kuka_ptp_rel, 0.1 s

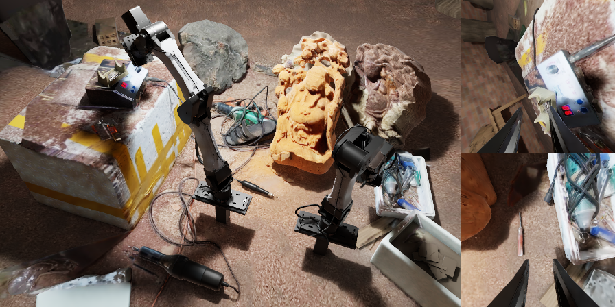R joints -25 85 30 -10 -10 -22, 272 -291 139, 44 -2 -90, -2 -100 1, 36. L joints 67 111 151 -82 3 93, 185 601 549, 34 66 -67, -32 -59 -74, 41. Camera -767 -130 1309, 63 24 -74, 35 -94 0

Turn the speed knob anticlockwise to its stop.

R: GRIP(36.4)
L: PTP_REL {A1 -2.55, A2 0.41, A3 -0.15, A4 -0.30, A5 -3.03, A6 -0.85}
L: GRIP(42.4)
